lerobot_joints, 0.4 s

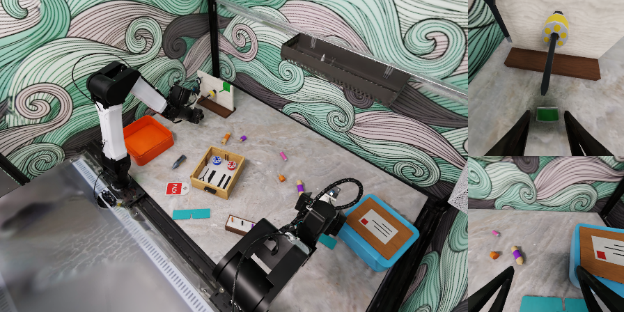R joints -1 84 22 38 -9 -1, 381 -288 114, 91 13 -39, 13 -99 -4, 95. L joints 10 107 45 19 -5 -5, 437 384 36, 71 20 -67, 27 -96 0, 53. Camera -96 -360 821, 46 44 -77, 69 -72 0
{"right_j1.pos": -1.3, "right_j2.pos": 84.3, "right_j3.pos": 22.1, "right_j4.pos": 38.2, "right_j5.pos": -9.4, "right_j6.pos": -1.4, "right_grip.pos": 100, "left_j1.pos": 9.6, "left_j2.pos": 107.2, "left_j3.pos": 45.3, "left_j4.pos": 19.0, "left_j5.pos": -5.2, "left_j6.pos": -4.7, "left_grip.pos": 56}

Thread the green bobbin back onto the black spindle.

{"right_j1.pos": -1.3, "right_j2.pos": 84.3, "right_j3.pos": 22.1, "right_j4.pos": 38.2, "right_j5.pos": -9.4, "right_j6.pos": -1.4, "right_grip.pos": 100, "left_j1.pos": 9.6, "left_j2.pos": 109.5, "left_j3.pos": 44.3, "left_j4.pos": 22.7, "left_j5.pos": -5.0, "left_j6.pos": -4.5, "left_grip.pos": 57}
